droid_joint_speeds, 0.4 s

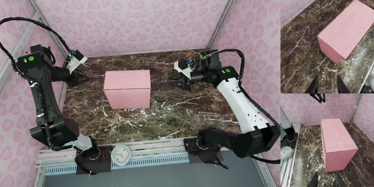R joints 9 66 69 -54 -59 -49, 233 -122 304, 19 90 -39, 98 -20 2, 30. L joints 18 86 105 -95 41 64, 287 279 319, 38 -56 -74, -79 -61 6, 29. Camera -164 39 869, 52 -2 -85, -8 -100 -3

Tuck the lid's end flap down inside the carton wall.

[0.00, 0.01, 0.01, -0.01, 0.00, -0.01, 0.67, 0.00, 0.01, 0.02, -0.01, -0.01, 0.01, 0.67]
